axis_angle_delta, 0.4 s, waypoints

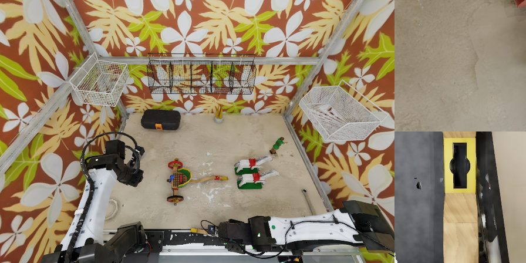R 15 -62 22, 5 27 -96, 99 -16 0, 41. L 221 324 140, 24 -9 -97, -35 -94 0, 32. Camera -50 65 799, 63 0 -78, 0 -100 0

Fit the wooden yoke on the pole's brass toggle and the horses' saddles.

right position: 0.0 -0.4 -0.5; rotation: -0.95 0.32 -0.02 1.2; gripper: 0.0
left position: 0.0 0.0 0.0; gripper: 3.2
